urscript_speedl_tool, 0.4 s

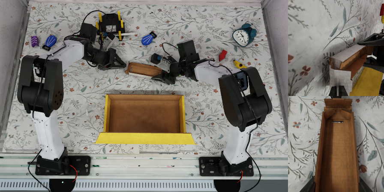R 55 853 386, -75 64 15, 19 0 98, 51. L -82 830 411, 80 60 -1, 59 -80 -11, 3. Camera 867, 1 95 31, 100 -1 0

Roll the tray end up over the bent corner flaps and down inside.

speedl(in_tool([0.000, 0.000, 0.000, 0.00, 0.00, 0.00]), a=5) # right
rq_move(122) # right
speedl(in_tool([0.000, -0.001, -0.001, 0.00, 0.00, 0.00]), a=5) # left
rq_move(249) # left
